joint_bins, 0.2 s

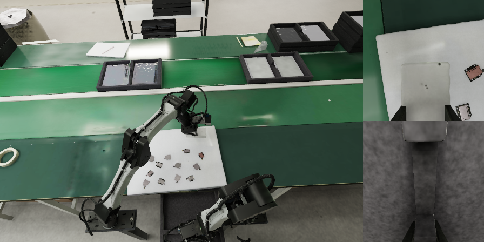R joints 106 95 22 -19 0 16, -47 -119 -69, 1 -2 -100, 100 0 1, 18. L joints -39 145 141 -72 23 54, 377 -111 98, -8 -45 -89, -99 11 4, 39. Camera -149 -43 958, 57 0 -82, -4 -100 -3

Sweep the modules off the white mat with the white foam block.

128 128 128 128 128 128 0 126 120 111 135 124 126 0
